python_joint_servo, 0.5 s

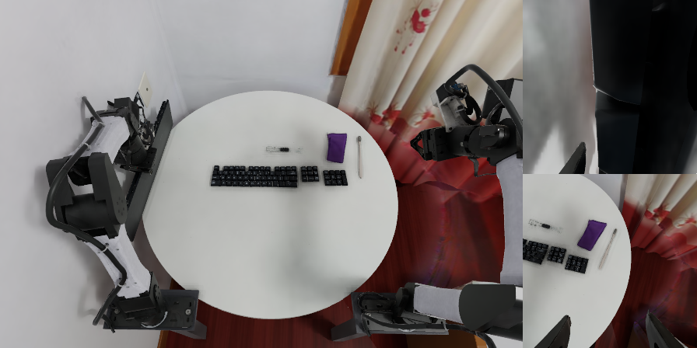R joints -11 77 89 -66 -15 -21, 327 -327 306, 61 16 -78, 26 -96 1, 61. L joints 11 112 85 -59 -4 17, 376 395 80, 8 10 -99, -10 -99 -11, 37. Camera -105 40 871, 51 1 -86, 1 -100 0
right.servo_j([-0.192, 1.339, 1.555, -1.160, -0.267, -0.370])
right.gripper.move(0.061)
left.servo_j([0.183, 1.947, 1.491, -1.026, -0.077, 0.291])
left.gripper.move(0.037)

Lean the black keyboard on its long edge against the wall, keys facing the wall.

right.gripper.move(0.062)
left.servo_j([0.138, 1.907, 1.494, -0.974, -0.166, 0.269])
left.gripper.move(0.038)
